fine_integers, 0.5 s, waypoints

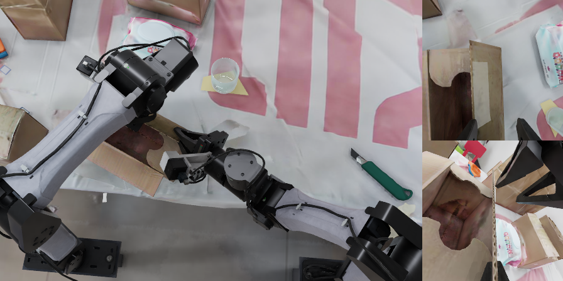R 256 84 171, 58 80 -18, 62 -28 73, 3. L 301 182 212, 30 32 -90, 89 -44 14, 41. Camera -5 10 978, 30 1 -96, 8 -100 2
25564,8420,17117,-14890,-18372,-19652,347,30067,18209,21247,-24930,-15942,-6651,4076

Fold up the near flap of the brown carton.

25451,7835,16493,-14608,-19159,-20191,0,29307,18140,20404,-24466,-15702,-5881,3858
